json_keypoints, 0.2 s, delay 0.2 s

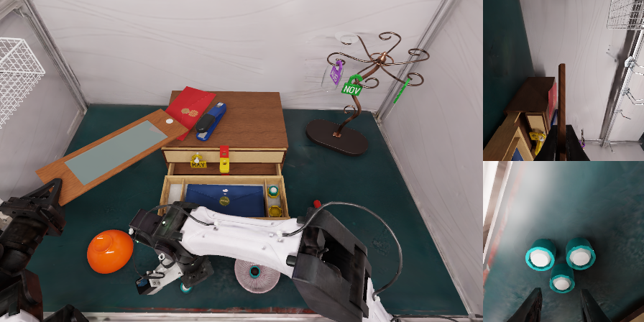R 148 87 39, 0 0 -100, 87 50 0, 37. L 265 364 221, 99 -7 -7, 6 -5 100, 6. Camera -20 -4 688, 61 -3 -79, 0 -100 3
{"right": {"points": [148.7, 87.5, 158.7, 123.6, 73.2, 38.8, 173.0, 101.5, 38.5]}, "left": {"points": [145.4, 373.2, 228.7, 265.6, 363.6, 233.7, 264.0, 364.9, 207.8]}}

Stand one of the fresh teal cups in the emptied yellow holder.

{"right": {"points": [148.2, 90.5, 142.8, 122.5, 76.4, 22.9, 172.6, 105.1, 22.7]}, "left": {"points": [145.4, 373.2, 228.5, 265.4, 363.7, 230.5, 264.1, 364.6, 210.6]}}
